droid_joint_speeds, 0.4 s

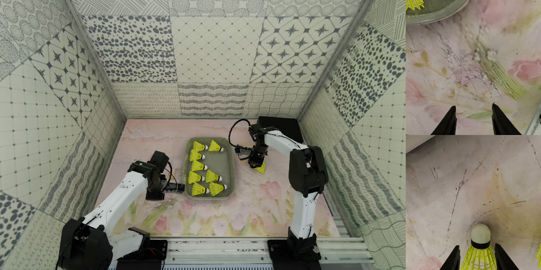R joints 14 119 90 -60 -2 -53, 384 -208 42, -1 3 -100, 92 -39 -2, 40. L joints -18 69 51 -65 -3 72, 199 248 108, 11 0 -99, -99 1 -11, 41. Camera -106 62 878, 63 0 -77, 0 -100 0

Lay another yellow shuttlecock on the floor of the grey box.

[0.00, 0.03, -0.04, 0.07, 0.00, 0.01, 0.55, 0.00, 0.00, 0.00, 0.00, 0.00, 0.00, 0.55]
